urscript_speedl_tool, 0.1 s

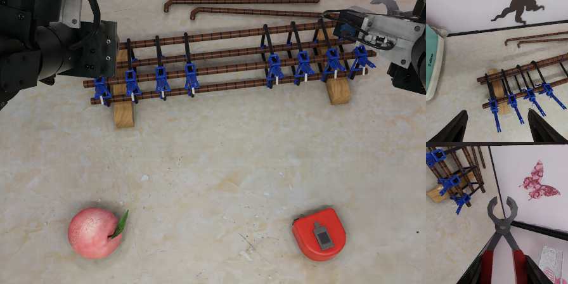R 261 463 401, 19 55 82, 19 -84 51, 49. L -176 508 424, 10 71 69, 99 0 -15, 74. Camera 710, -1 88 47, 100 1 0

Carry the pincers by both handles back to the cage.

speedl(in_tool([0.094, -0.007, 0.010, 0.11, -0.01, 0.30]), a=5) # right
rq_move(134) # right
speedl(in_tool([0.000, 0.000, 0.000, 0.00, 0.00, 0.00]), a=5) # left
rq_move(54) # left
